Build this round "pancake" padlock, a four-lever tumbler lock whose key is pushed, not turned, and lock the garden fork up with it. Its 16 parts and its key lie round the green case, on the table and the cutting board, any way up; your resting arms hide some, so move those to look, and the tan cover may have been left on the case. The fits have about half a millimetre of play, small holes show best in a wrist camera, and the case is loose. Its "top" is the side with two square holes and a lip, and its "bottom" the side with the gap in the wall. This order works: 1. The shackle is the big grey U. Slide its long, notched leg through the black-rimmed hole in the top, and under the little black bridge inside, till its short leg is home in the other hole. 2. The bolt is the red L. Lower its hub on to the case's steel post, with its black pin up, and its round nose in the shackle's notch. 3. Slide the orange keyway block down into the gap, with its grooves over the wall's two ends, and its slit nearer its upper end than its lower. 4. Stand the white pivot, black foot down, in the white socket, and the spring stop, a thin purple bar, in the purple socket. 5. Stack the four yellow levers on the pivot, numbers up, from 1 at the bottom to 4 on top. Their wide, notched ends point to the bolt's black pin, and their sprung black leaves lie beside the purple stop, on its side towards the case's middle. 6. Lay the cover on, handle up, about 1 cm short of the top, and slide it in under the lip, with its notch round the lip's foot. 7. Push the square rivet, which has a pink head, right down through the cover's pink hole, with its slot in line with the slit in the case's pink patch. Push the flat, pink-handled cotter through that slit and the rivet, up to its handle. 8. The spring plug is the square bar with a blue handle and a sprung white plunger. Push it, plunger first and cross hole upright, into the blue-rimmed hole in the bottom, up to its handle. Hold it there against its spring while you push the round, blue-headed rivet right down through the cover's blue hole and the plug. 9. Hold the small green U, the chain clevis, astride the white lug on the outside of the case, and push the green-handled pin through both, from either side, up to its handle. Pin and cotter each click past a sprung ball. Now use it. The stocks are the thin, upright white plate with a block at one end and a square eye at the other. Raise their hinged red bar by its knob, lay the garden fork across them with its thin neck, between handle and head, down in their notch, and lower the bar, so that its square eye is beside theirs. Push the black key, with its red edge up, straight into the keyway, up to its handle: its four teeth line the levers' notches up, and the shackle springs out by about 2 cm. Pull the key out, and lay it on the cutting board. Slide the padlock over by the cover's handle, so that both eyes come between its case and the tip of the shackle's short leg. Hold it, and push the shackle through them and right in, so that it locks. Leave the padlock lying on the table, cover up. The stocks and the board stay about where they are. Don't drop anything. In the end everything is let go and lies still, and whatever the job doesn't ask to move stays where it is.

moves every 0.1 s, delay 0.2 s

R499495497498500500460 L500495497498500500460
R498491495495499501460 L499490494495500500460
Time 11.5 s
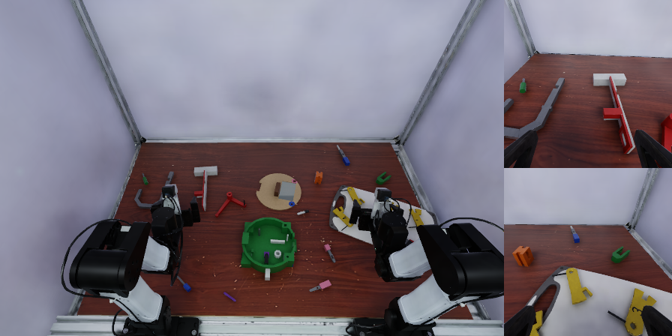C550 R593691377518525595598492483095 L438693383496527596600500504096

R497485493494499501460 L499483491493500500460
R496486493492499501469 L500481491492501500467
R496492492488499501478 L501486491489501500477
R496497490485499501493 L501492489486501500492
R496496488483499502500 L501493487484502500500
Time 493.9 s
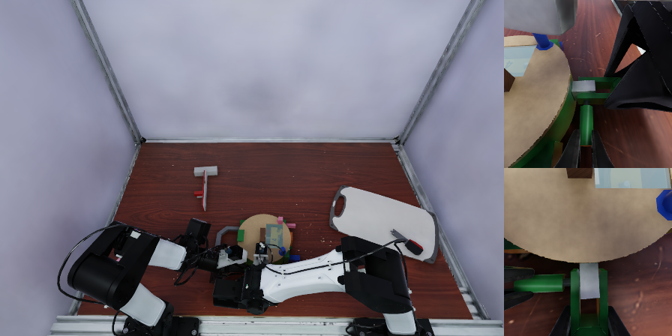C550 R503711321514586549599491489027 L491711326587550494491503400012

R490501501499498504490 L510483497501506492490
R490501501499498504490 L510483497501506492490
R490501501499498504490 L510483497501506492490
R490501501499498504490 L510483497501506492490
R491501501499498504490 L510483497501506492490
R490501501499498504490 L510483497501506492490
R490501501499498504490 L510483497501506492490
R490501501499498504490 L510483497501506492490
R491501501499498504490 L510483497501506492490
R490501501499498504490 L507487498500504494490
R490501501499498504490 L504491499500502496490
R490501501499498504490 L502496499499501499490
R490501501499498504490 L499500499498499501490
R490501501499498504490 L502496498499500498490
R491501501499498504490 L505493497500501495490
R490501501499498504490 L508489496501502492490
R490501501499498504490 L510486496502503490490
R490501501499499504490 L511484497503505492490
R490501501499499505490 L512483498503507494490
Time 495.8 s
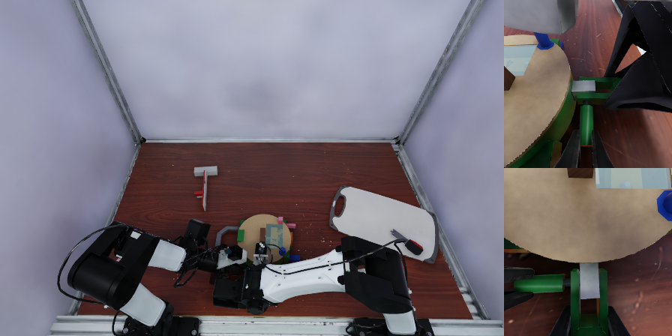C550 R503711321514586549599490490027 L491711326587549495493503400012

R490501501499499505490 L513481498503509495490
R490501501499499505490 L514480499504511497490
R490501501499499504490 L513480499504510494490
R490501502499498504490 L512481499505509491490
R490501502499497504490 L511482499505508488490
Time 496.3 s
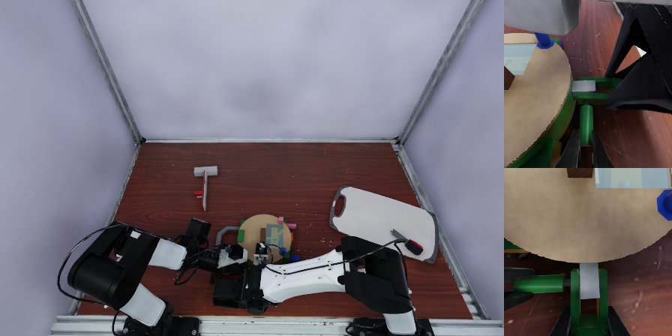C550 R504711321514586549599491488027 L491710326586551492491501400012

R490501502499497504490 L511482499505508486490
R490501501499497504490 L511482498504507487490
R489501501499497504490 L511482497504506489490
R489501502499497504490 L511481497505505491490
R489501502499497504490 L511481497504505492490
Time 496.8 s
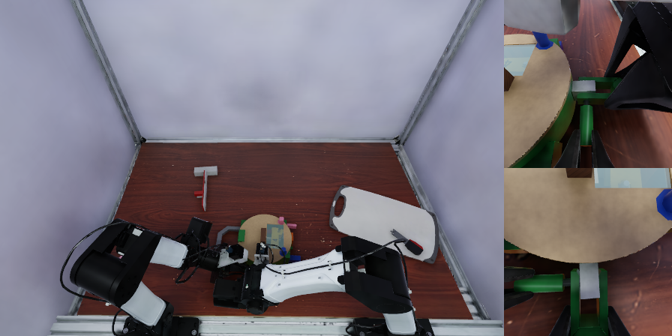C550 R504711321514586549599491488027 L491711326586550492490502401012

R489501501499497504490 L511481497504505492490
R489501501499497504490 L511481497505505492490
R489501501499497504490 L511481497505505492490
R489501501499497504490 L511481497505506492490
R489501502499497504490 L511481497504506491490
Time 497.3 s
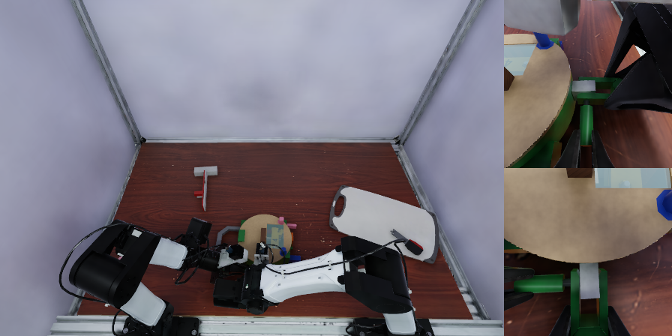C550 R504711321514586549599490488027 L491711326586550493491501400012

R489501501499497504490 L511481498504506491490
R489501501499498504490 L511481498504506491490
R489501502499498504490 L511481497504506491490
R489501502499497504490 L511481498504506491490
R489501501499497504490 L511481497504506491490
R489501501499497504490 L511481497504506491490
R489501501499498504490 L511481497504506491490
R489501502499498504490 L511481497504506491490
R489501502499498504490 L500500500500500500490
R489501502499498504490
R489501501499497504490
R489501501499497504490
R489501501499498504490
R489501502499498504490
R489501502499498504490 L500499499
R489501501499498504490 L500499499499500500490
R489501501499498504490 L503496498501501497490
R489501501499498504490 L505492497502502494490
R489501502499498504490 L508488497504502491490
R489501502499498505490 L511484496505503489490
R489501502499498505490 L512483498503505491490
R489501502499499505490 L513481499502508494490
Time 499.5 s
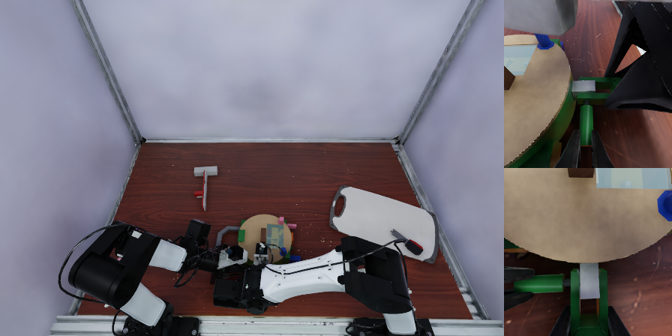C550 R504711321514586549599490490027 L491711326587548495493503400012

R488501502499499505490 L514479500501510496490
R488501502499499506490 L515478500500512497490
R488501502499498505490 L514479500502511493490
R488501502499497504490 L513480500503509490490
R488501502499496504490 L512481499504508486490
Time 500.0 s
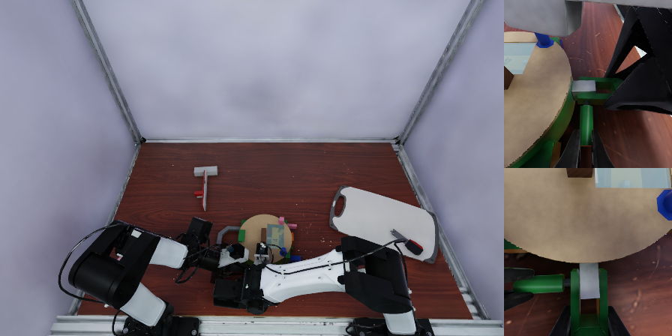C550 R504711321514586549599491487027 L491710326585551491490498401012

R488501502499496504490 L512482499503508484490
R488501502499496504490 L512482498504507486490
R487501502499496504490 L512481498506506488490
R488501501499497505490 L511480497507505490490
R489501501499498504490 L511480497507504492490
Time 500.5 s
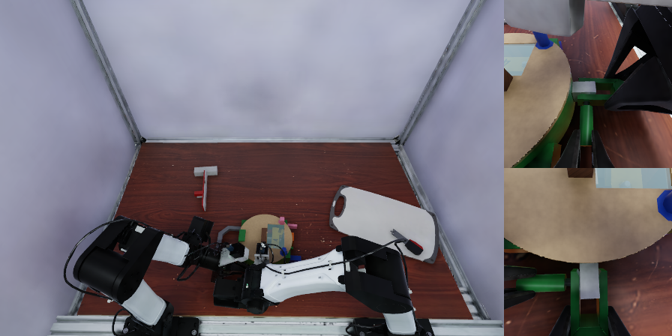C550 R504711321514586549599490488027 L492711326587549490489499401012

R489501501499498504490 L510480497506505492490
R489501501499498504490 L510480497506505492490
R489502501499498504490 L510481497505506492490
R489502501499498504490 L510481497505506492490
R489502501499498504490 L510481497505506491490
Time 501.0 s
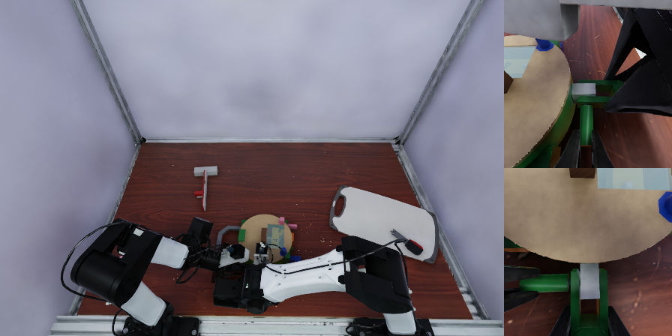C550 R504711321514586549599490489027 L492710326587549492490500400012

R489502501499498504490 L510481497505506492490
R489502501499498504490 L510481497505506492490
R489502501499498504490 L510481497505506492490
R489502501499498504490 L510481497505506491490
R489502501499498504490 L510481497504506491490
R489502501499498504490 L510481497504506492490
R489502501499498504490 L510481497505506492490
R489502501499498504490 L510481497505506491490
R489502501499498504490 L500500500500500500490
R489502501499498504490
R489502501499498504490
R489502501499498504490
R489502501499498504490 L502498499
R489502501499498504490 L503496499501502498490
R489502501499498504490 L504495499501502497490
R489502501499498504490 L505494499501502497490
R489502501499498504490 L505494499501502497490
R489502501499498504490 L505494499501502497490
R489502501499498504490 L505494499501502497490
R489502501499498504490 L505494499501502497490
R489502501499498504490 L505494499501502497490
R489502501499498504490 L505494499502502497490
R489502501499498504490 L505494499502502497490
R489502501499498504490 L505494499502502497490
R489502501499498504490 L505494499502503497490
R489502501499498504490 L505494499502503497490
R489502501499498504490 L505494499502503497490
R489502501499498504490 L505494499502502497490
R489502501499498504490 L505494499501502497490
R489502501499498504490 L505493499502503496490
R489502501499498504490 L507491498502504496490
R489502501499498504490 L507490498502504495490
R489502501499498504490 L508488498502504495490
R489502501499498504490 L508488498502504495490
R489502501499498504490 L508488498502504495490
R489502501499498504490 L508489498503504495490
R489502501499498504490 L508488498503504495490
R489502501499498504490 L508488498503504495490
R489502501499498504490 L508488498503504495490
R489502501499498504490 L508489498503504495490
R489502501499498504490 L508488498503504495490
R489502501499498504490 L508488498503505495490
R489502501499498504490 L508489498503504495490
R489502501499498504490 L508489498503504495490
R489502501499498504490 L508489498503504495490
R489502501499498504490 L508489498503505495490
R489502501499498504490 L506491499502503497490
R489502501499498504490 L503494500502502498490
R489502501499498504490 L501497500501501499490
R489502501499498504490 L499499500500500501490
R489502501499498504490 L502497499501501499490
R489502501499498504490 L504494498501502497490
R489502501500498504490 L506492498502502495490
R489501501500498504490 L508489497503503493490
R489502502499498504490 L509488498503504494490
R489501502500498504490 L509487499503505495490
R489501502500498505490 L509487499503506497490
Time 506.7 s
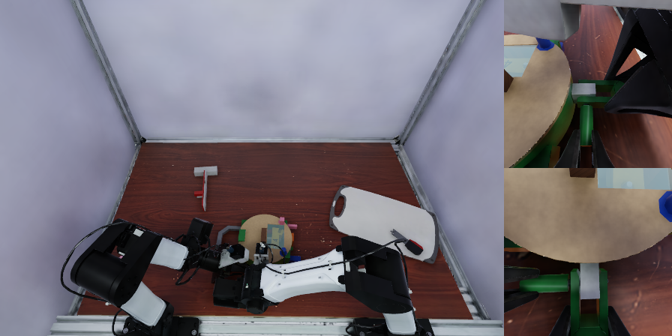C550 R504711321514586548599490489027 L492711326587549492491500400012

R489501502500498504490 L510485499503507497490
R489502502500498504490 L510486499503507496490
R489501502500498504490 L509486499504506494490
R489501502499497504490 L509487499504506492490
R489501501499497504490 L508487499504506491490
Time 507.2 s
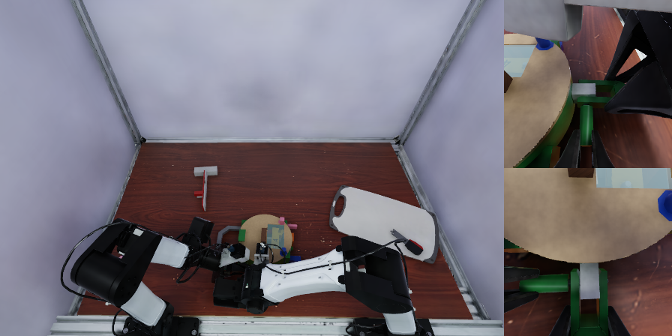C550 R504711321514586548599491488027 L492710326586550491490499400012

R489501501500497504490 L509487499504506492490
R489501502500497504490 L509487498504505493490
R489501502500497504490 L509487498503504493490
R489501502500497504490 L509487498503504494490
R489501502500497504490 L509487498504504494490
R489501502500497504490 L509487498504504494490
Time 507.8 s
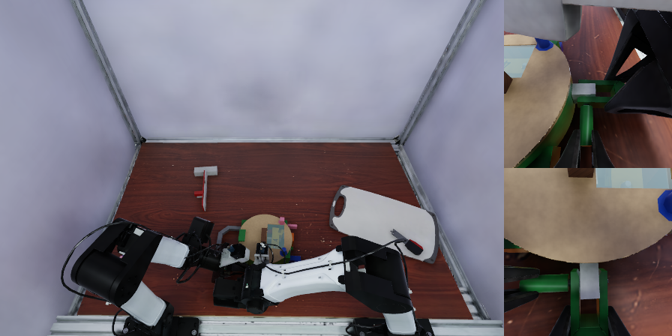C550 R504711321514586548599491488027 L492710326586550491490499401012

R489501502500497504490 L509487498504504494490
R489501502500497504490 L509487498504504494490
R488501502500497504490 L509487498504504494490
R488501502500497504490 L508487498503504494490
R488502502500497504490 L508487498503504494490
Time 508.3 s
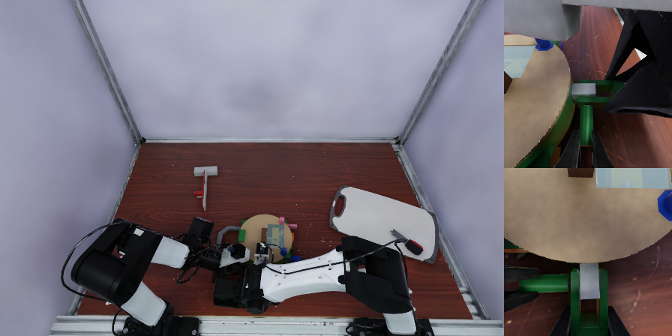C550 R504711321514586548599490488027 L492710326586550491490500401012

R488501502500497504490 L508487498504505494490
R488501502500497504490 L508487498504505494490
R488501502500497504490 L508486498503504494490
R488501502500497504490 L508487498503504494490
R488501502500497504490 L508487498503504494490
R488501502500497504490 L508487498504505494490
R488501502500497504490 L506490499503503496490
R488501502500497504490 L504493499502502497490
R488501502500497504490 L502496500501501499490
R488501502500497504490 L500499500500499501490
R488501502500497504490 L502496500501501498490
R488501502500497504490 L504493499501503496490
R488501502500497504490 L506491499501504494490
R488501502500497504490 L508488499501506492490
R488501502500497504490 L509487498502505493490
R488501502500497505490 L510486498503504494490
R488501502500497505490 L510485497505503496490
R488501502500497504490 L511483497506503496490
R488501502500497505490 L510484497506503495490
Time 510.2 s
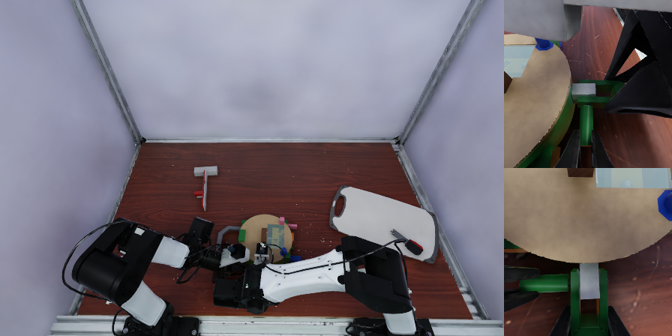C550 R504711321515586548599490488027 L492711326586550491490499400012

R488501502500497505490 L510485498504503492490
R488501502499498505490 L509485498504504490490
R488501502499498505490 L509485498503504489490
R488501502499498505490 L510485499503505490490
R488501502499499506490 L510485499502506491490
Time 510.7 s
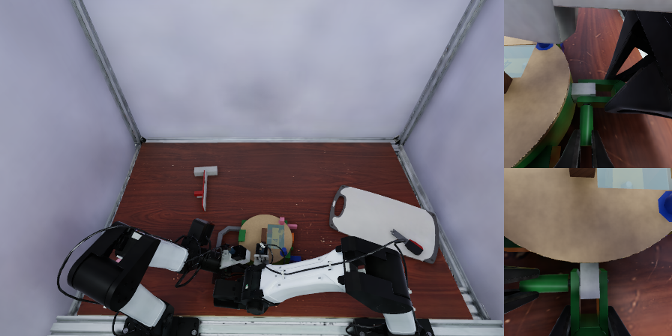C550 R504711321515586549599489489027 L492711325586550494492502400012

R488501502499499506490 L510485499501507492490
R487501502499499506490 L510484499501507493490
R487501502500499506490 L510484499501507493490
R487501502500498506490 L510484499502507493490
R487501503500498505490 L510484499502506493490
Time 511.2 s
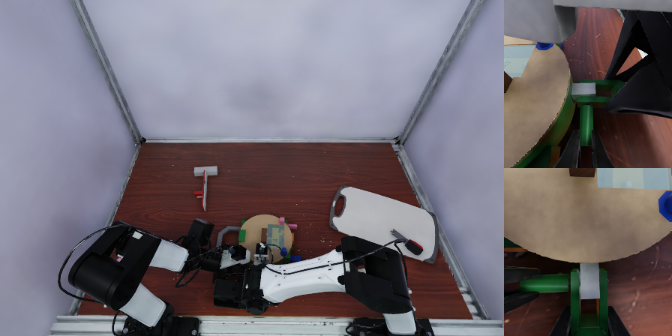C550 R504711321515586548599489489027 L492711325586551493491501400012

R488501503500498505490 L510484499502506492490
R488501502500498505490 L510484499502506492490
R487501502500498505490 L510484499502506492490
R487501502500498505490 L510484499502506492490
R488501503500498505490 L510484499502506492490
R488501503500498505490 L510484499502506492490
R487501502500498505490 L510484499502506492490
R487501502500498505490 L510484499502506492490
R487501502500498505490 L510484499502506492490
R488501503500498505490 L510484499502506492490
R487501503500498505490 L510486499501506493490
R488501503500498505490 L510487499500505494490
R487501502500498505490 L509488499499505494490
R487501502500498505490 L509488499499505494490
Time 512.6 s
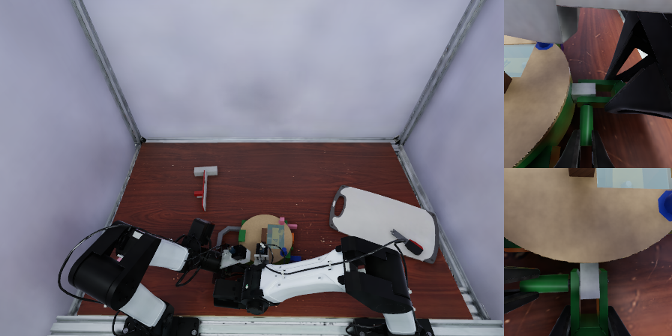C550 R504711321515586548599489489027 L492711325586551493491500400012

R487501502500498505490 L510488499499505494490
R487501502500498505490 L509488499500505494490
R487501502500498505490 L509488499500505494490
R487501502500498505490 L509487499500505494490
R487501503500498505490 L509488499500505494490
